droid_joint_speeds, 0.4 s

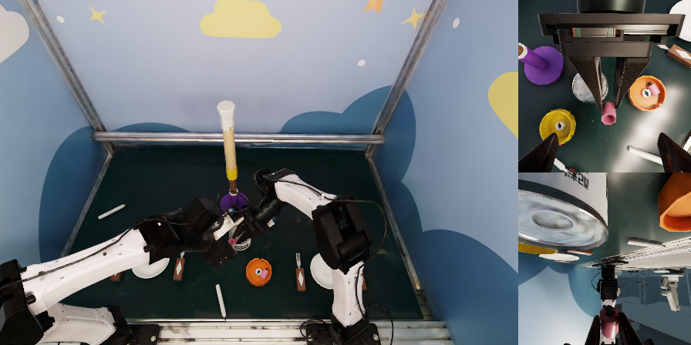R joints 29 114 85 -65 -54 80, 245 -10 130, -44 69 -58, -82 -57 -6, 16. L joints -51 77 60 -38 -1 4, 217 27 172, 37 -44 -82, -82 -57 -6, 98. Camera -125 -53 885, 64 -2 -77, -1 -100 2

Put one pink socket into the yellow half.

[0.00, -0.01, 0.00, 0.01, -0.01, 0.01, 0.88, 0.00, 0.05, -0.01, 0.06, 0.00, 0.00, 0.07]
